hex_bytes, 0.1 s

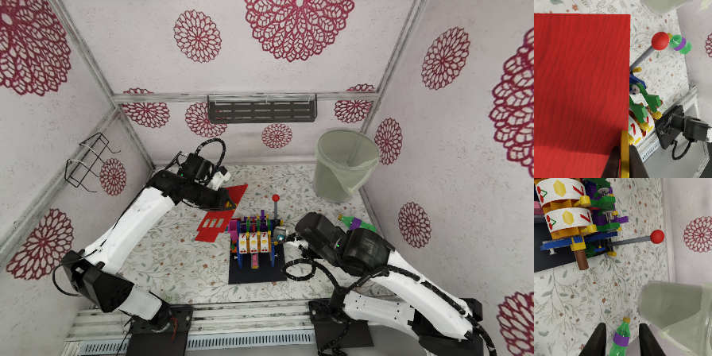R 112 582 294, -23 73 65, 13 -63 76, 28. L -119 603 394, 62 77 17, 77 -55 -31, 6. Camera 884, 0 76 65, 100 0 0

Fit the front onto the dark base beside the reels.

83C7F67E17F083176BB637F18B47E77F082F782FFF
